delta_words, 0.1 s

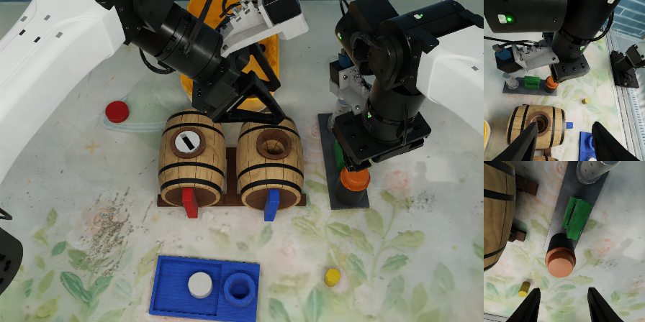R 169 609 322, 0 100 1, 92 0 39, 48. L 32 479 331, 77 62 -15, 4 -28 -96, 56. Camera 730, 0 89 46, 100 0 0

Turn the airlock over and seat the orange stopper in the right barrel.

R right 1 down 1 near 2 tipnear 1 open 1 L down 3 away 1 tipaway 0 open 1
